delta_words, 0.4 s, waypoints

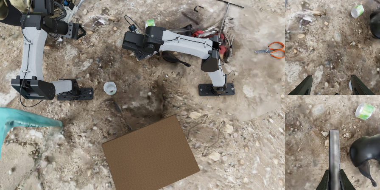R -5 824 456, -11 89 45, 85 -15 51, 18. L -306 773 522, 43 82 37, 87 -27 -41, 65. Camera 1026, -1 96 26, 100 1 0

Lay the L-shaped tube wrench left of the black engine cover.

R left 48 down 77 near 92 tipaway 2 ccw 5 tipleft 2 close 18 L right 133 down 38 near 14 tipnear 11 cw 16 tipleft 5 close 3
